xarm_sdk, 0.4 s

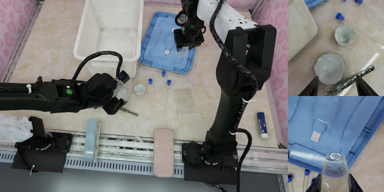R 403 -197 94, 11 2 -99, 23 -97 0, 44. L 178 44 61, 44 -40 -80, -69 -72 -2, 62. Camera -99 -71 704, 41 3 -91, 8 -100 0
right.set_servo_cartesian([403.4, -196.9, 93.7, 179.7, -6.7, 13.1])
right.set_gripper_position(396)
left.set_servo_cartesian([178.4, 44.2, 61.3, -178.5, -36.8, -44.9])
left.set_gripper_position(554)

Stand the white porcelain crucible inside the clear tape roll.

right.set_servo_cartesian([418.0, -194.5, 100.4, 179.9, -8.9, 15.0])
right.set_gripper_position(0)
left.set_servo_cartesian([193.2, 2.3, 66.9, -179.7, -39.2, -49.3])
left.set_gripper_position(542)
